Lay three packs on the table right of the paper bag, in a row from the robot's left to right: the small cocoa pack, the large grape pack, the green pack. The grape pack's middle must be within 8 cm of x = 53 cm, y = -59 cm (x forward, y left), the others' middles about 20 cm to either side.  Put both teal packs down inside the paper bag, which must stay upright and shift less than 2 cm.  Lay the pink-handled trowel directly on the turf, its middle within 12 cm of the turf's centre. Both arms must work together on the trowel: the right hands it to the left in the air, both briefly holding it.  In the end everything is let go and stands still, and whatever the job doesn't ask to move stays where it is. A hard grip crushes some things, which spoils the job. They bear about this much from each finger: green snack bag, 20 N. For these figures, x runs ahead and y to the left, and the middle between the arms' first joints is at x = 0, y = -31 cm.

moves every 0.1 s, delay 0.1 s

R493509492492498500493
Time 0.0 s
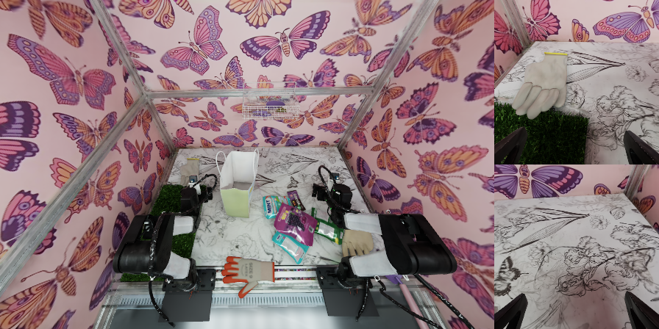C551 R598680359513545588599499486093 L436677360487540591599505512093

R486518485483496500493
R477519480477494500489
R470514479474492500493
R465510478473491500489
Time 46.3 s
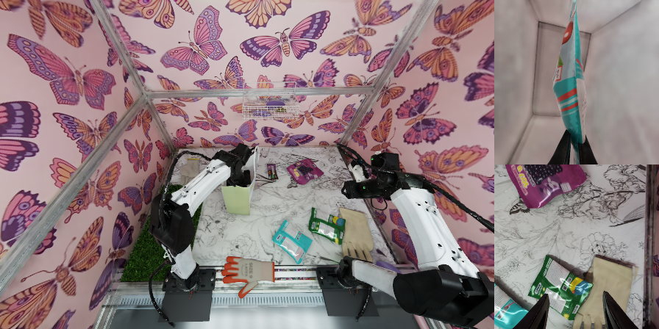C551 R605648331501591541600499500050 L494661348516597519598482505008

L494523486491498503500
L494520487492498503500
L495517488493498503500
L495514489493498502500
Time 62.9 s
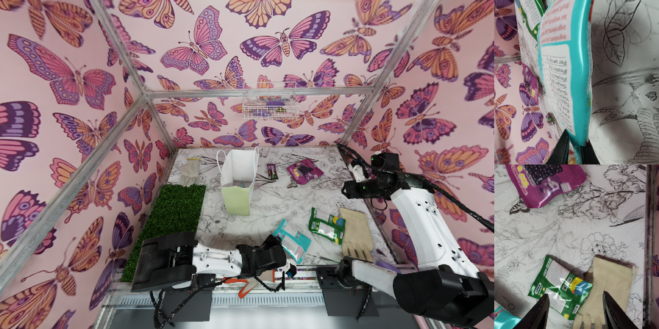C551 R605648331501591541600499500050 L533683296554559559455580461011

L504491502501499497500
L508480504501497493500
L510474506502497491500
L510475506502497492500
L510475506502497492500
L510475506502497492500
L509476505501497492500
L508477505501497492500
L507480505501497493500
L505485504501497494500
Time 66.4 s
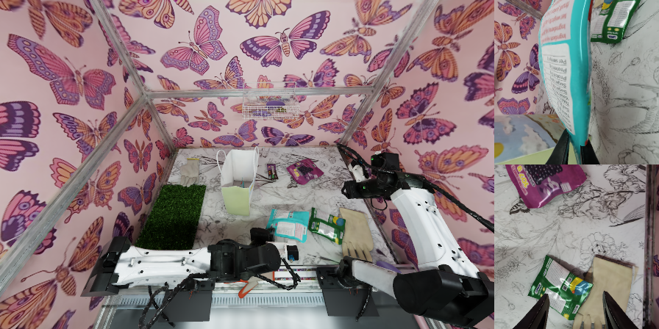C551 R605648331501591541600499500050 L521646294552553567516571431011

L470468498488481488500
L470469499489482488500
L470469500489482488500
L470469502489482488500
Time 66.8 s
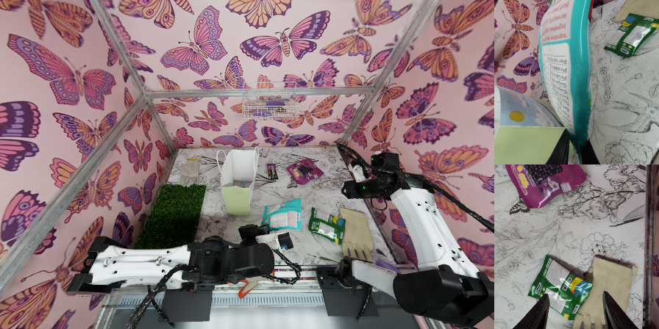C551 R605648331501591541600499500050 L514632293551552569540557428011

L471469503489482488500
L473469505490482487500
L475470506490483487500
L478471510490484487500
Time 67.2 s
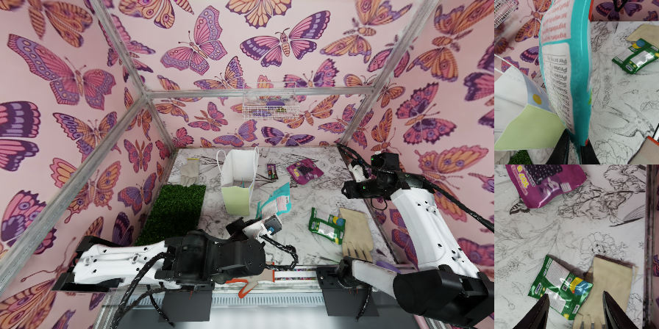C551 R605648331501591541600499500050 L508618293550550571561538430011

L482470515490484486500
L484474521491484487500
L488479525491485488500
L492491525490487491500
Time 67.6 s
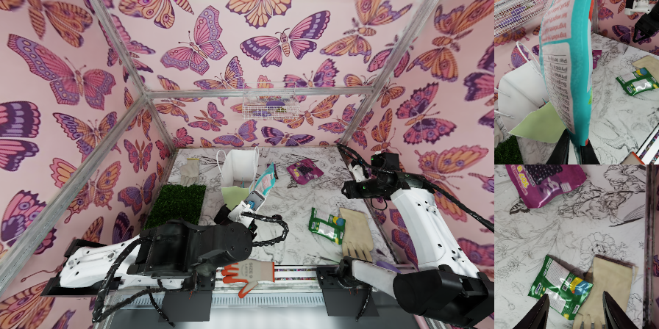C551 R605648331501591541600499500050 L502604300547546575578517440011

L495499523491489494500
L500505515492494498500
L501509512493495499500
L501510511494496499500
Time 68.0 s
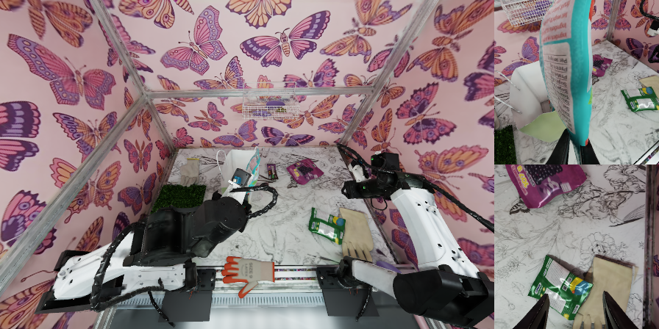C551 R605648331501591541600499500050 L499602306543548577586505449011

L500510512494496500500
L501510511495496500500
L503509509496497501500
L503509508496498501500
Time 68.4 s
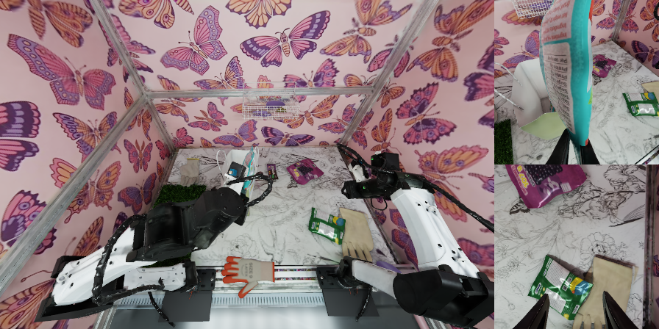C551 R605648331501591541600499500050 L497603310540550577589500454011

L503509508497498501500
L502508508497498502500
L502508508498498502500
L503508507498499502500
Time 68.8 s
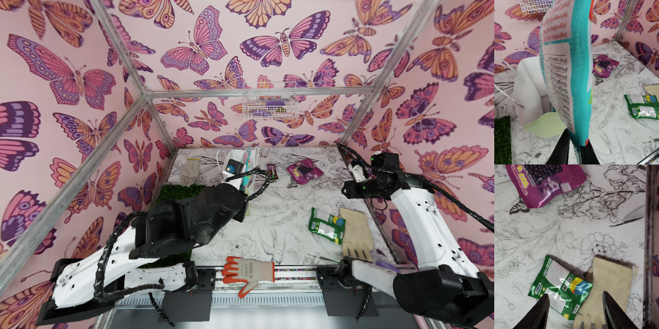C551 R605648331501591541600499500050 L496603312538551577591498458010

L504507505498500503500
L506507503499501503500
L506507502499501503500
L506506502499501503500
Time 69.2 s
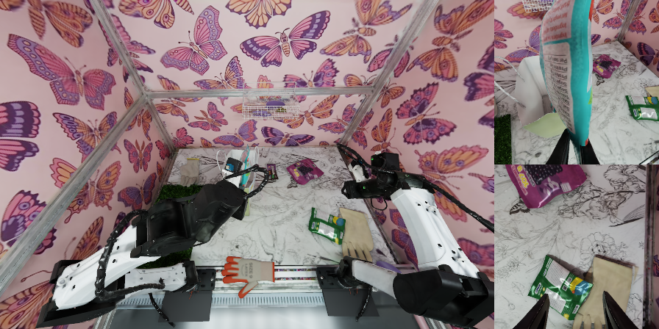C551 R605648331501591541600499500050 L495603313537551577591497459010

L506506502499501503500
L506506502499501503500
L506506502499501503500
L506506502499501503500
L506506502499501503500
L506506502499501503500
L505506502500501503500
L502503501
hold
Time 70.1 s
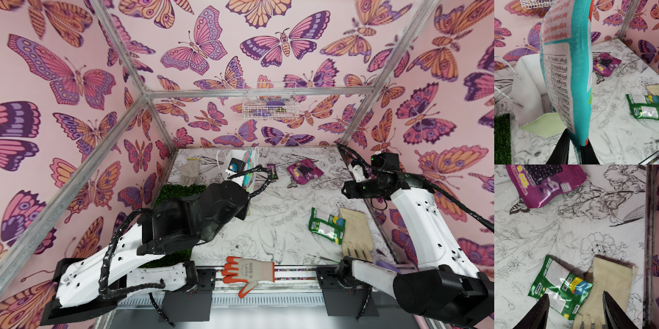C551 R605648331501591541600499500050 L497605313536553577591498458010

hold
L504506509494497496500
L508510517488493491500
L509517527483489489500
L510521530480488488500
